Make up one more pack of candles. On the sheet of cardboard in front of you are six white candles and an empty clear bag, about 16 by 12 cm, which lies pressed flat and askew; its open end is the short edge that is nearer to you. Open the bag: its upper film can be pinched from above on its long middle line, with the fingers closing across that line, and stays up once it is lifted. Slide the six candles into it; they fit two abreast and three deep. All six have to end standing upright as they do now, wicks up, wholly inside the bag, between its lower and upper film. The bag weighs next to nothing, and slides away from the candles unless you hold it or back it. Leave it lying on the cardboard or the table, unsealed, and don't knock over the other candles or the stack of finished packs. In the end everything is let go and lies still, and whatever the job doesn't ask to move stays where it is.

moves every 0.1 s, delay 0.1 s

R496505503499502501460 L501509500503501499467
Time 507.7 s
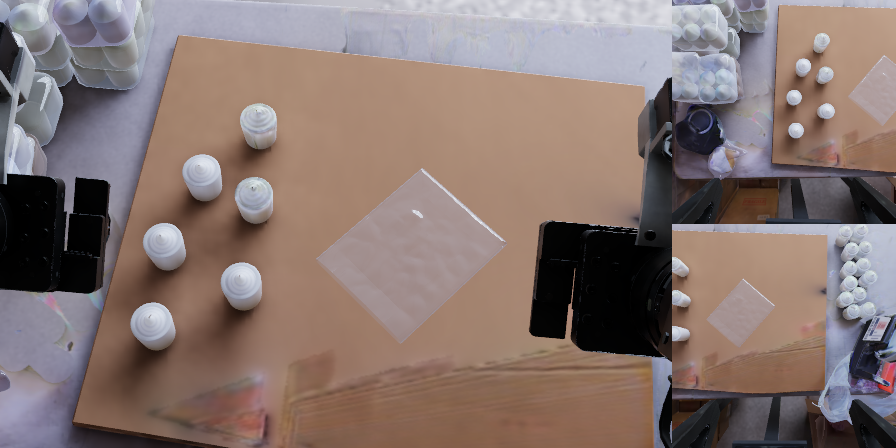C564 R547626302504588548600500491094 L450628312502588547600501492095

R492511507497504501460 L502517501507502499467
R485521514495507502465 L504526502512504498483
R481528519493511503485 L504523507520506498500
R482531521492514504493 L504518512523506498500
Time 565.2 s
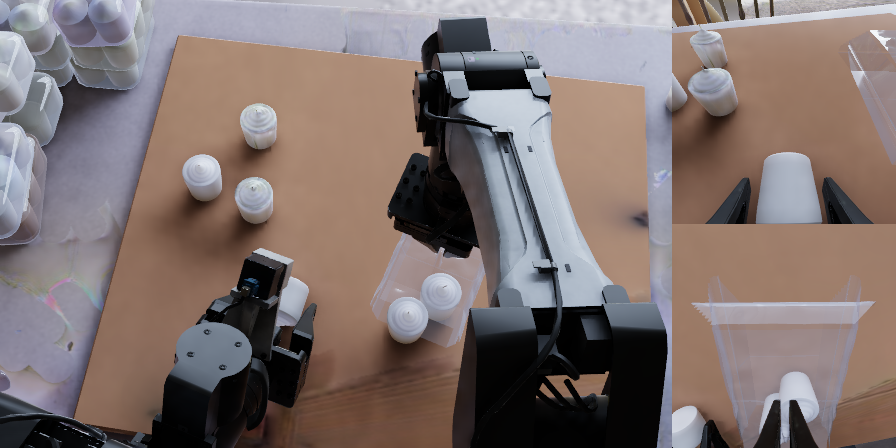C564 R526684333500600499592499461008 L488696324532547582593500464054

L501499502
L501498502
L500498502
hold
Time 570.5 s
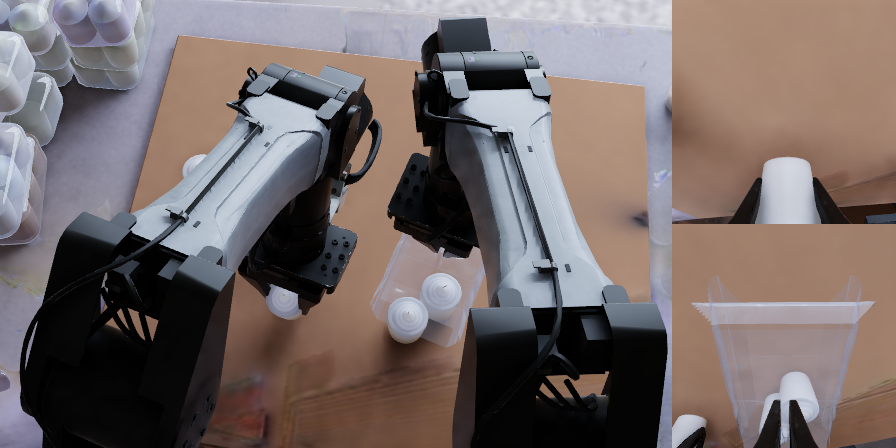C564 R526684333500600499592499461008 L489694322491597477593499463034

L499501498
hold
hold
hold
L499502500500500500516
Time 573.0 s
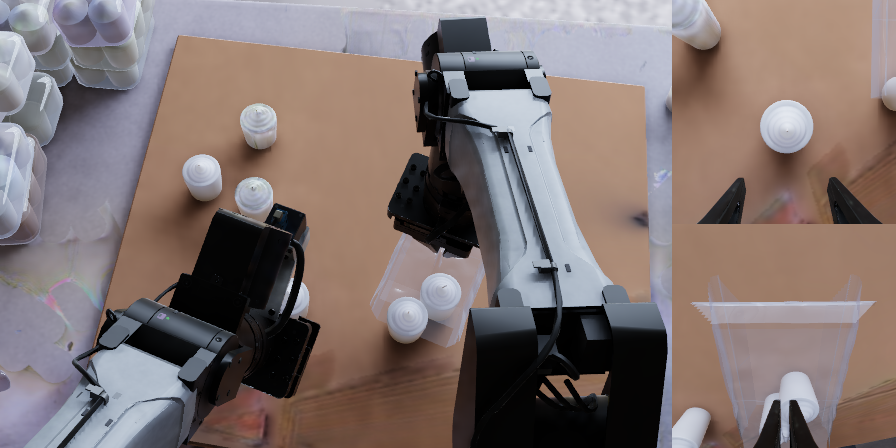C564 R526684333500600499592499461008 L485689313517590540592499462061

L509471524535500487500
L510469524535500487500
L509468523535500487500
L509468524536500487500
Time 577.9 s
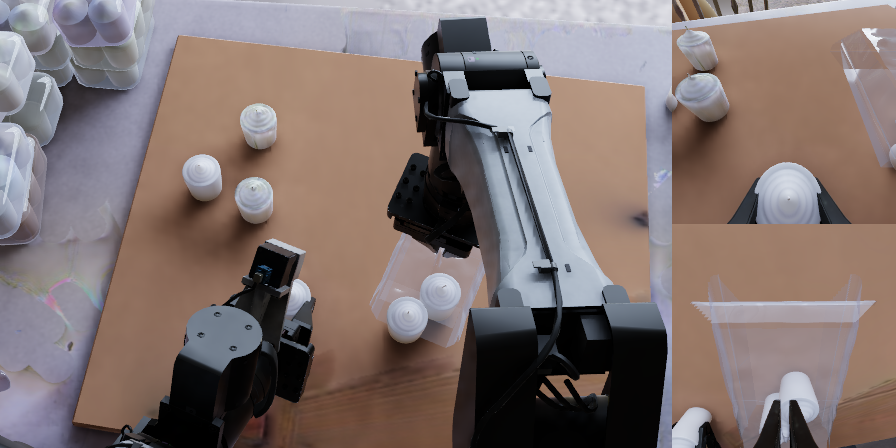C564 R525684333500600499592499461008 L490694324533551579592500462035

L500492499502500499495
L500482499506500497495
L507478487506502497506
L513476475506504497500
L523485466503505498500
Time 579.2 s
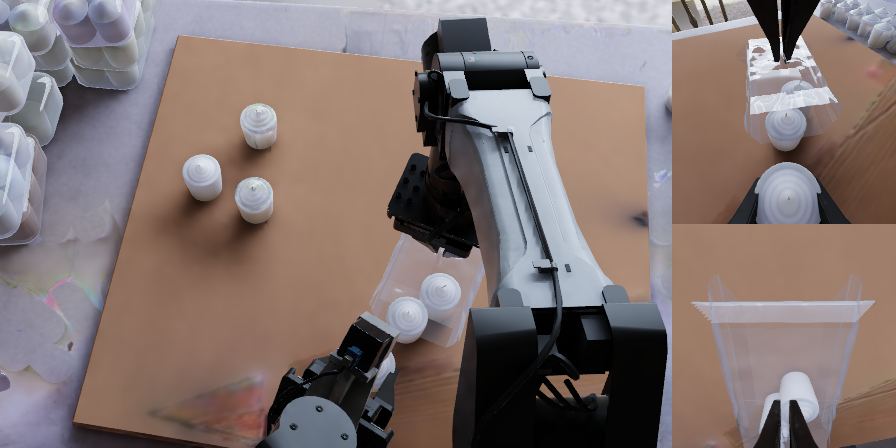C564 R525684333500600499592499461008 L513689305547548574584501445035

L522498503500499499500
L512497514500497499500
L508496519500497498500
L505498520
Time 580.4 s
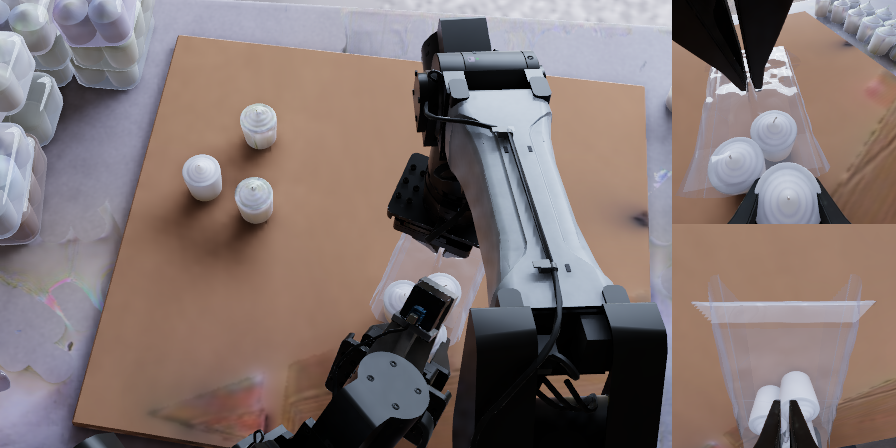C564 R525684333500600499592499461008 L523692315546551572584500446035

L502502509
L502502510500501501500
L501501508
L500499505
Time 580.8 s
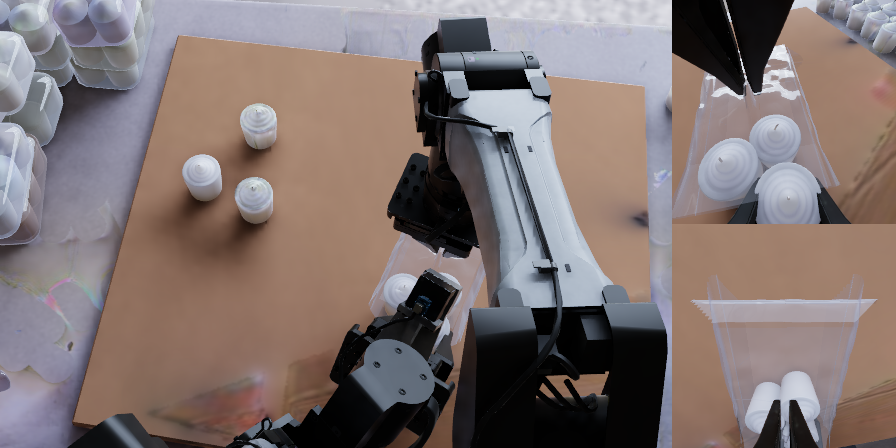C564 R525684333500600499592499461008 L523693317546552572584500446035

L500499503
L500499503
L500498503
L499498503
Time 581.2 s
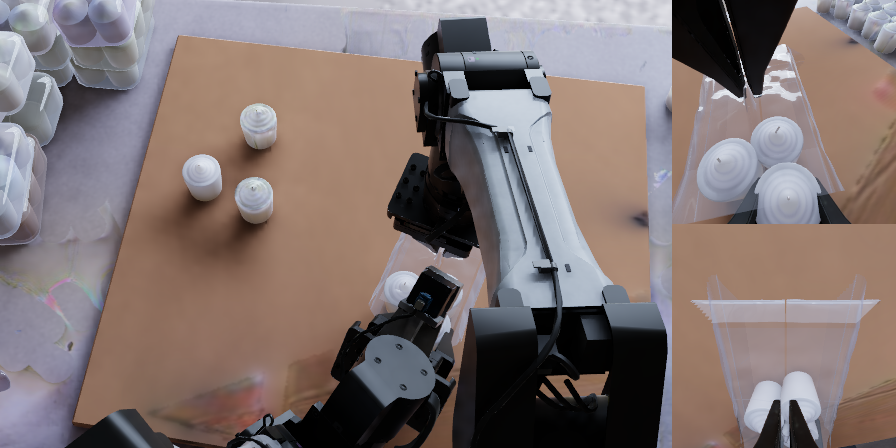C564 R525684333500600499592499461008 L523693317546552572584500446035

L500498502
hold
hold
hold
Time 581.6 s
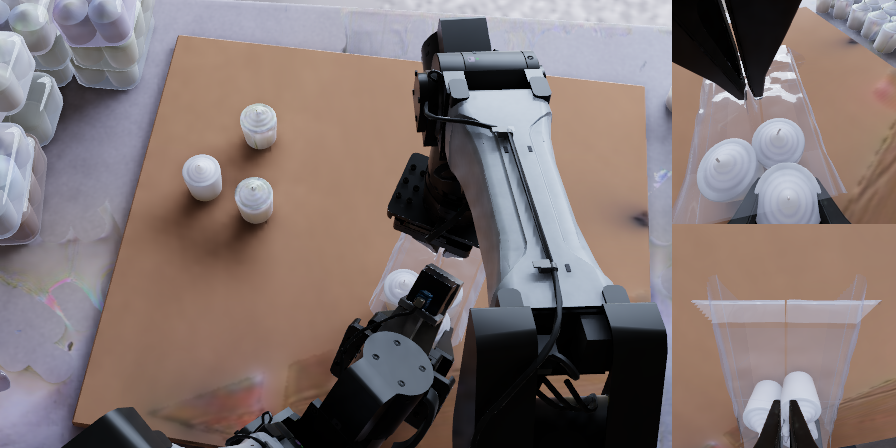C564 R525684333500600499592499461008 L523693318546552572584500445035

L500499501500500499514
L500499501500500499508
hold
R500500497 L499499501
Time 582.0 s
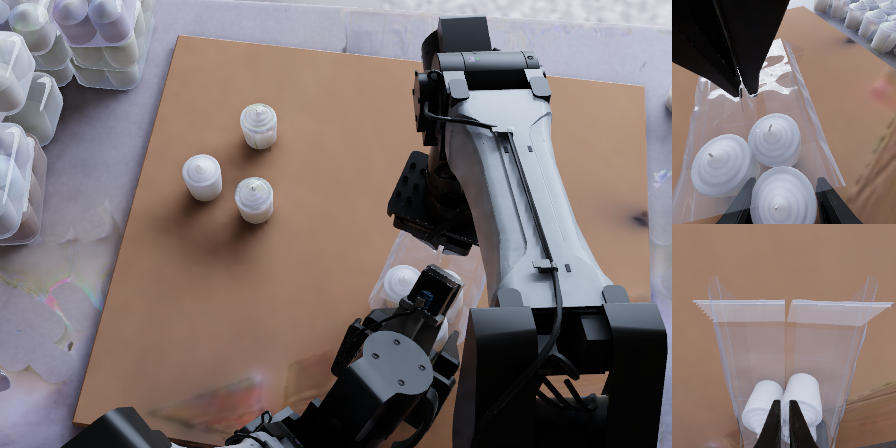C564 R525684334500600500592500461008 L524693317547552571583500445044

R500500497
R500501497
R500500497
R500500497 L494497492
R500500497 L490494484502499499500
R500500498 L482491476503498498519
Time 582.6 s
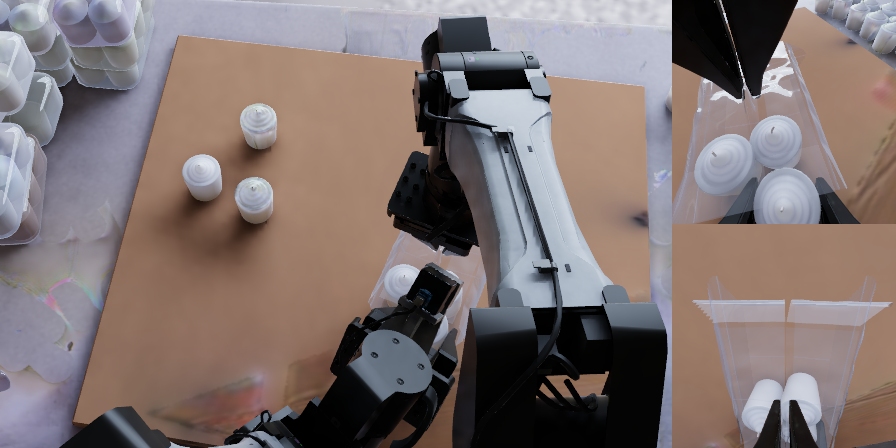C564 R525684333500600499592500461008 L522693317547552571584500445043

L477487473504497498519
L470487485503491498510
L463488499503484498500
L469496504500486500500
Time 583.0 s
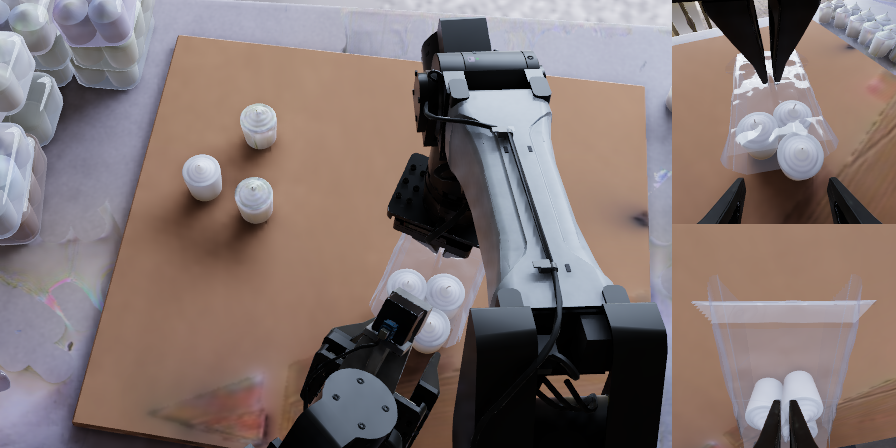C564 R525684333500600499592499461008 L515686312544546577587500450061

L463503507498483501500
L458504508498481502500
L464505505498484502500
L463504509498482502500
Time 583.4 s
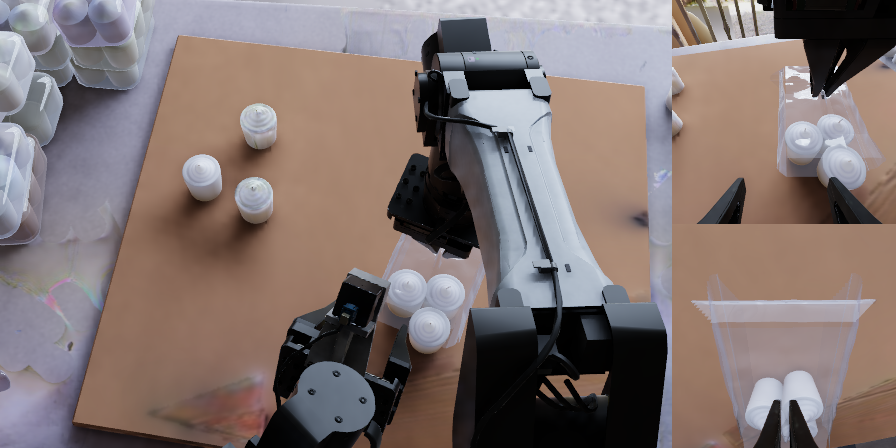C564 R525684333500600498592499461008 L506684317531544584594500465061

L462504514498480502500
L459504523498477501500
L463502530499476501500
L475504522498483501500
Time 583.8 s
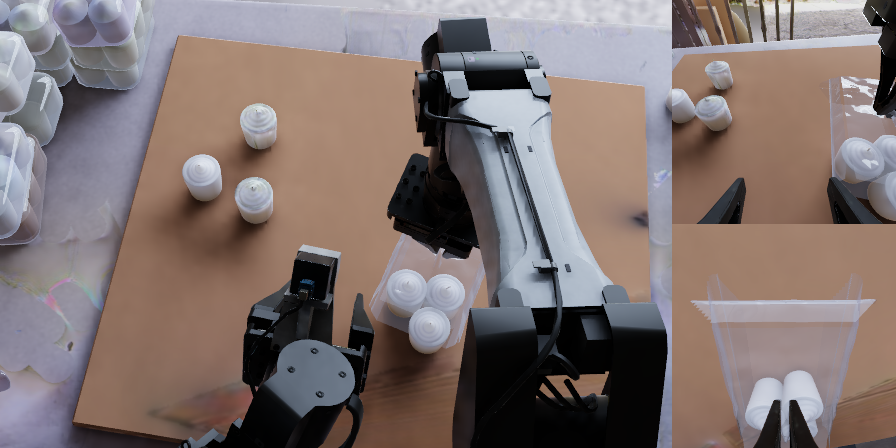C564 R525684333500600498592499461008 L497684323515543589598501483061

L478505522498483501500
L476505525498481501500
L479506521497484501500
L478506521497483501500
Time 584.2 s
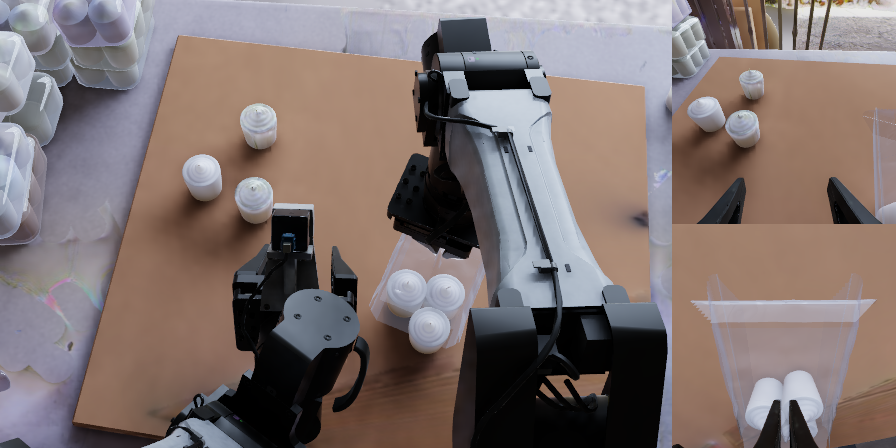C564 R525684333500600498592499461008 L490683335497542591600500503061

L479507518497484501500
L479508520497484501500
L483509511497488501500
L484508508496489501500
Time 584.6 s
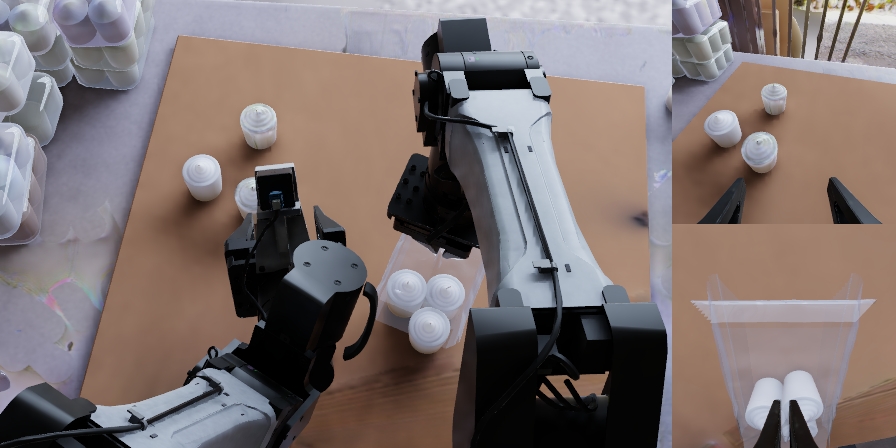C564 R525684333500600498592499461008 L486682342485541590599499516061

L486508506496490502500
L487508508496491502500
L487509505496492502500
L488510503496492502500
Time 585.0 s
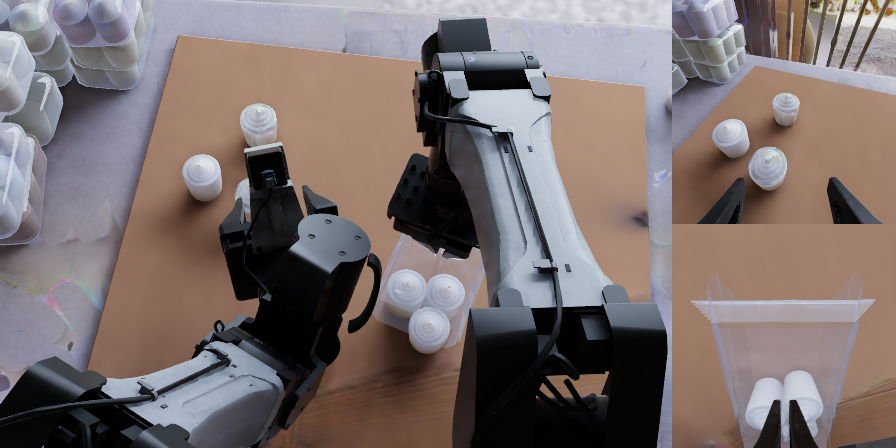C564 R525684333500600498592499461008 L484682346479541589597499524061

L489509503496493502500
L490509503496493502500
L489509503496493502500
L490509501496494502500
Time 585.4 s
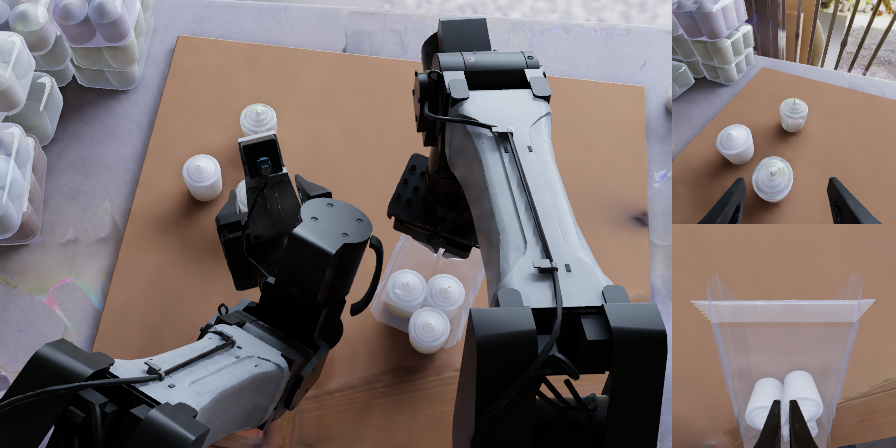C564 R525684333500600498592499461008 L482682349474541587596499529061

L492509499496496502500
L494509496496497502500
L495509496496498502500
L495509496496498502500
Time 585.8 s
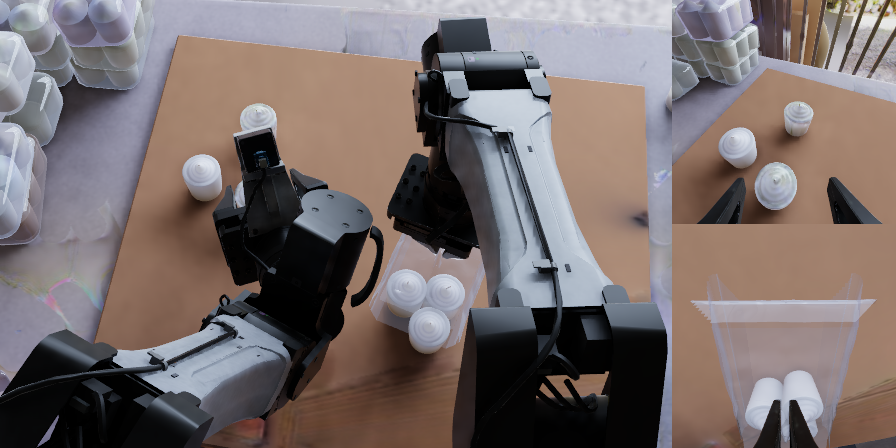C564 R525684333500600498592499461008 L482682349472542587595499531061

L496509496496498501500
L496507496497498501500
L497504497
L498502499
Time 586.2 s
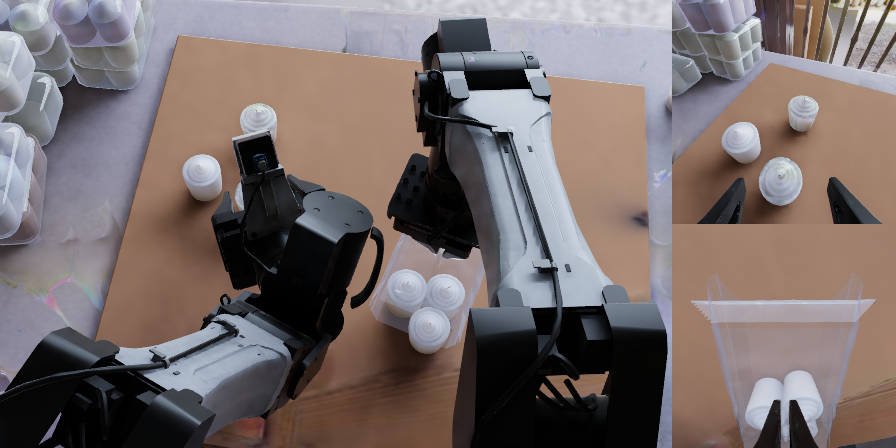C564 R525684333500600498592499461008 L481684349471544585595501532061

hold
hold
hold
hold
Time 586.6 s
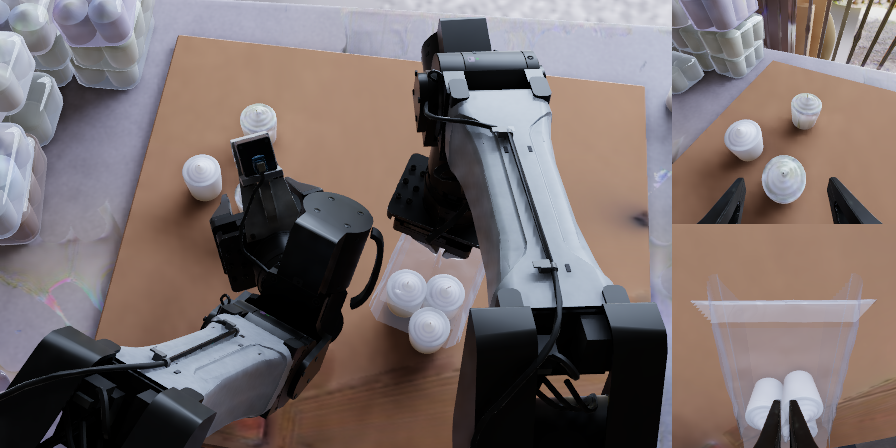C564 R525684333500600498592499461008 L480685348470544585595502533061

hold
L499508503498500499500
L498515505497500499500
L499516505497501498500
L501516504497502498493
L503512505498502497493
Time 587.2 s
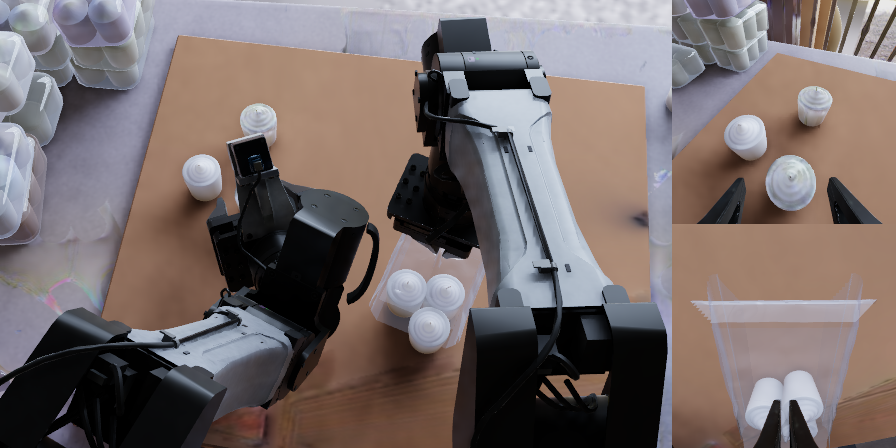C564 R525684333500600498592499461008 L478689349468547582594504534058

L504510506498502496495
L505508506499502496500
L505508505499503496500
L504509504498503497500
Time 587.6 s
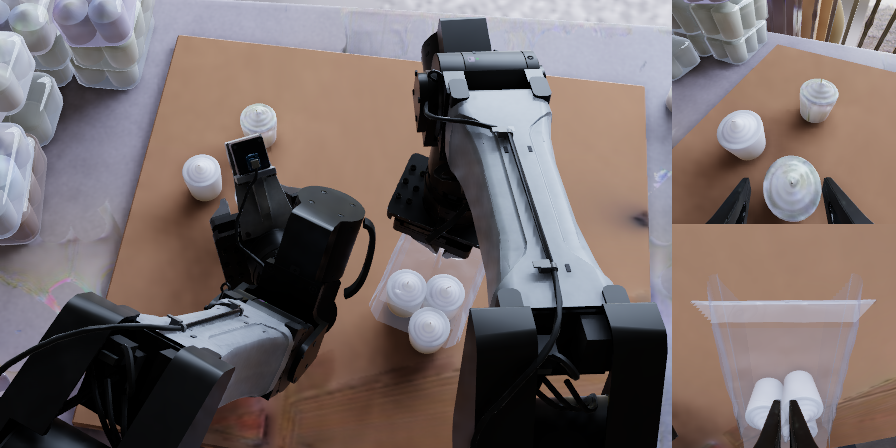C564 R525684333500600498592499461008 L478692351468549581594503535054

L504510505498503497500
L504508506499502497500
L505505504499502497500
L505503502500502497500
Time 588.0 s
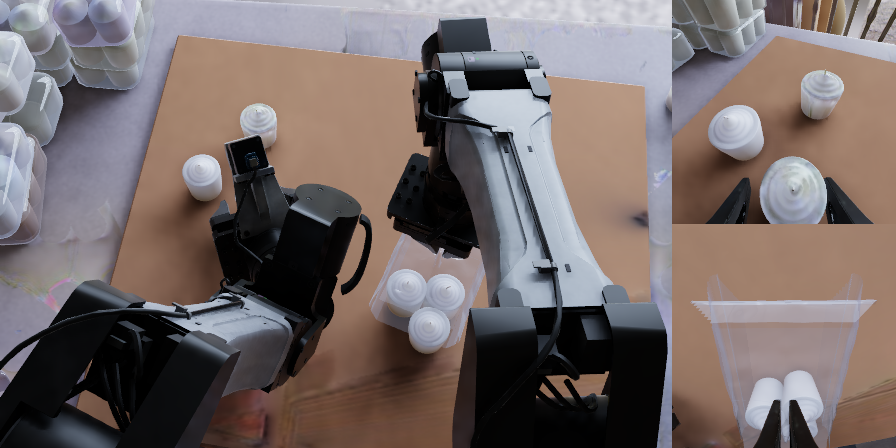C564 R525684333500600499592499461008 L478695351469551580594503534054

L505501502500503498500
L505501501500503498500
L505501501500503498500
L505500501
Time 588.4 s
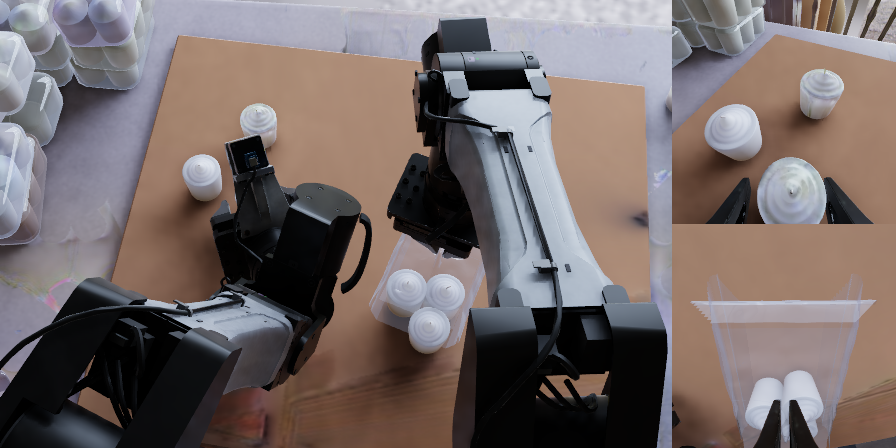C564 R525684333500600499592499461008 L478695352470551580594503534054

L504500501
L503500501
hold
hold
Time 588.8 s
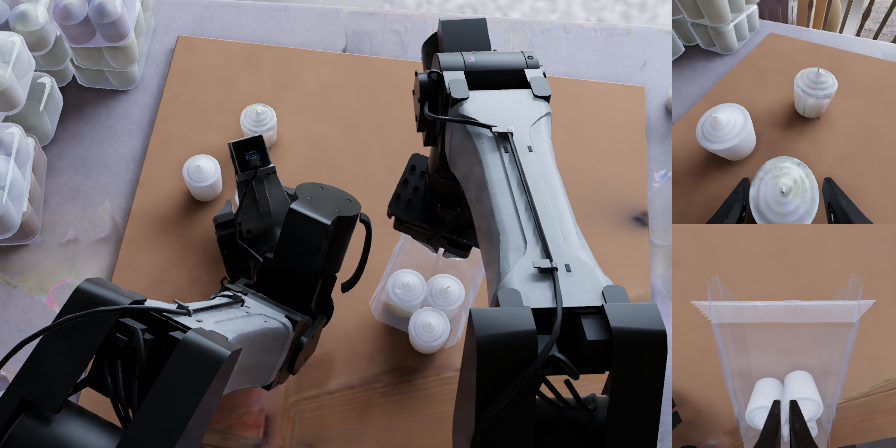C564 R525684333500600499592499461008 L479695352472552581595501532054

hold
hold
hold
L499501499499499501476
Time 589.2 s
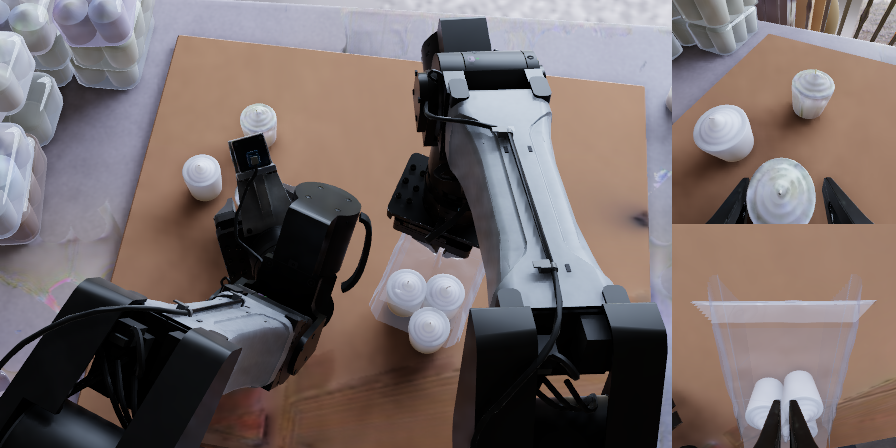C564 R525684333500600499592500461008 L479695352472552581595500532054

L498501500499499501476
L498501500499499501487
L498501500499500501495
L499490499502500502495
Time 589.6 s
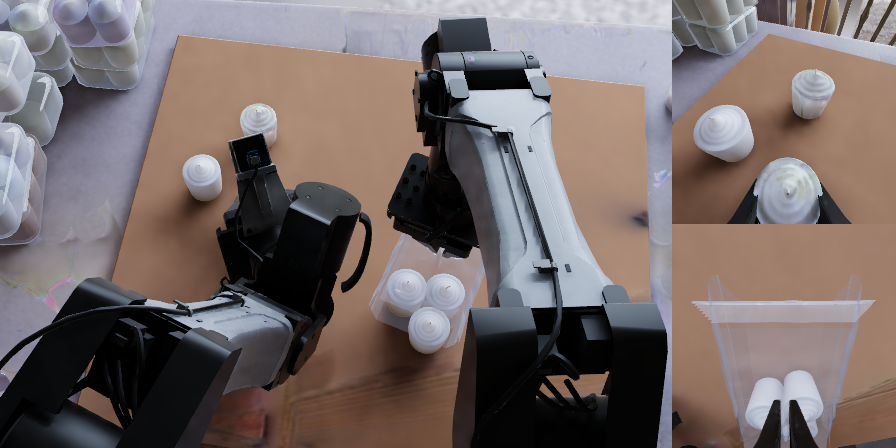C564 R525684333500600499592500461008 L479695352472552581595500532035

L499480498504499503495
L506478485504504502505
L511475472505507502500
L512477472505508501500
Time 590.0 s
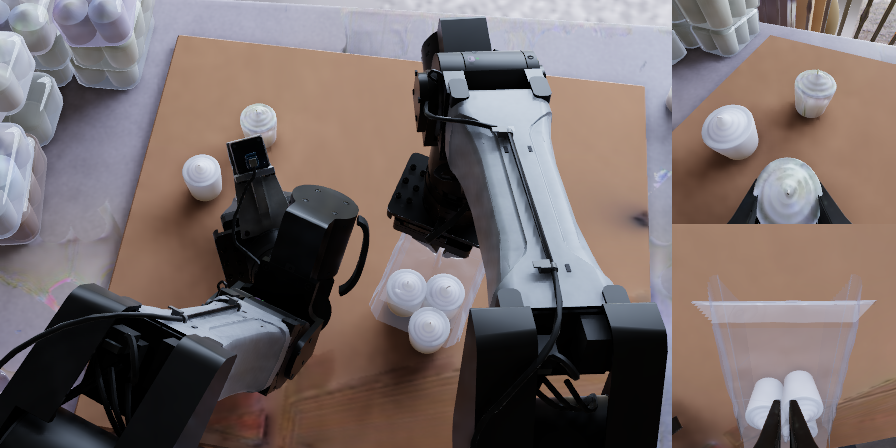C564 R525684333500600499592500461008 L479693348473551582595502530035

L518481472505510500500
L519485471505511500500
L521488465504512500500
L523487464504513499500
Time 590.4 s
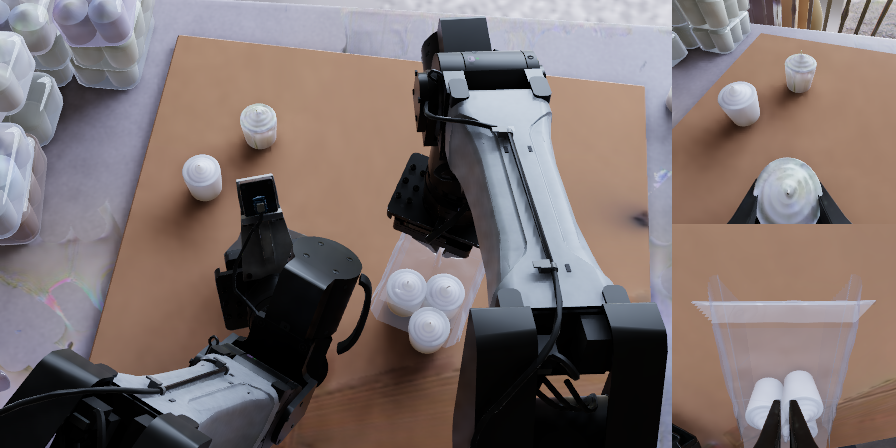C564 R525684333500600499592500461008 L482691338480550584598503521035

L524486465504513498500
L523487465504513498500
L525489465503514498500
L526491464503514498500
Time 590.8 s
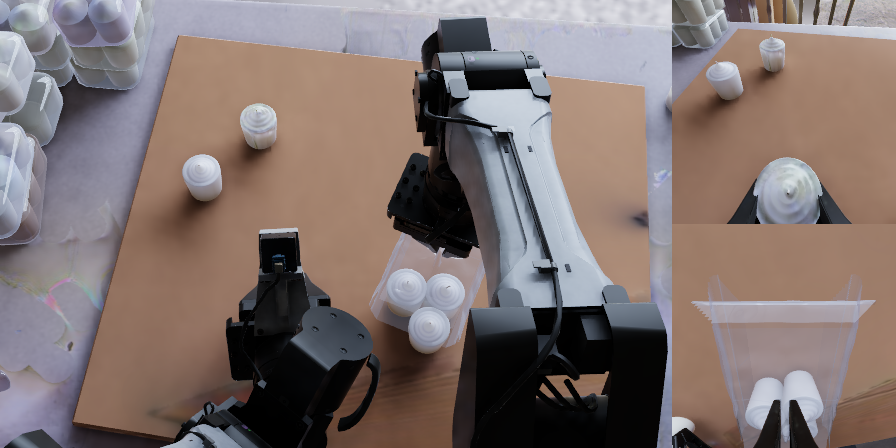C564 R525684333500600499592500461008 L489690324494549587600502505035

L526492466503514498500
L531495470502513499500
L534497476502512499500
L530497482501509499500
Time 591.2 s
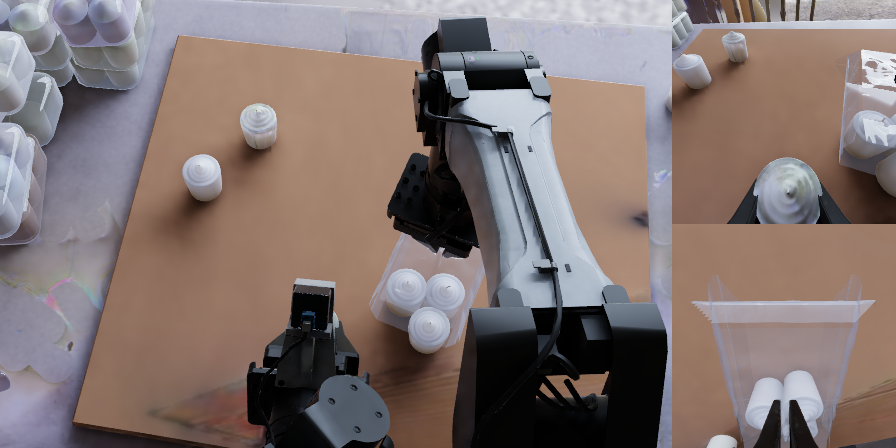C564 R525684333500600499592500461008 L500689313511548587599502487035

L526498488501507499500
L527499493501506499500
L525499502501504499500
L524495510
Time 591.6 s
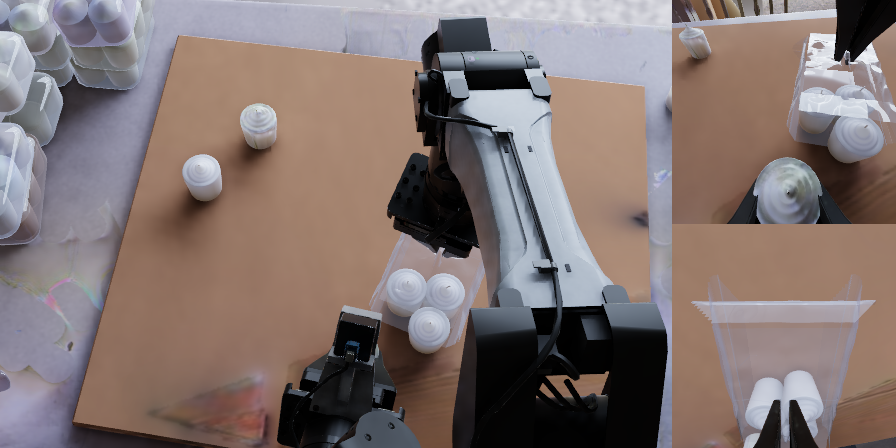C564 R525684333500600499592500461008 L507691309518550585597503477035

L521492516502499497500
L520493518501499497500
L517494518
L513498516500500498500
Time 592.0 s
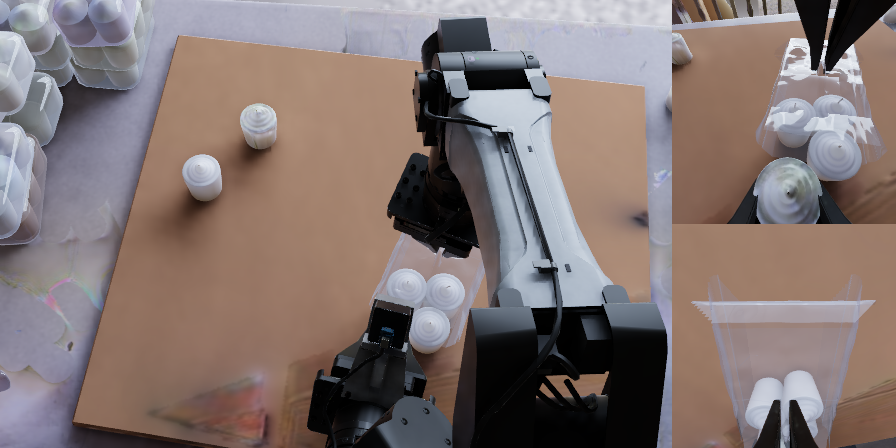C564 R525684333500600499592500461008 L514691313518549585597502478035

L508499511
L508499510499501498500
L510497510
L511497511
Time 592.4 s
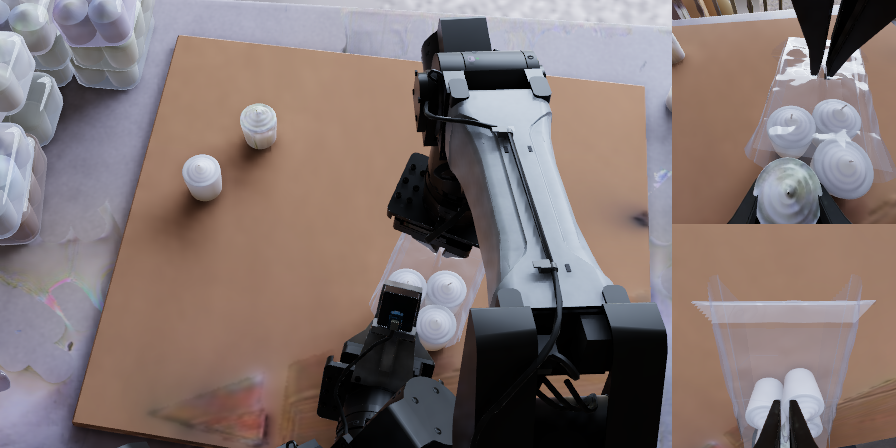C564 R525684333500600499592500461008 L514693316518551584598502479035

L510498510500501499500
L510498509
L511497510
L511497508500502499500
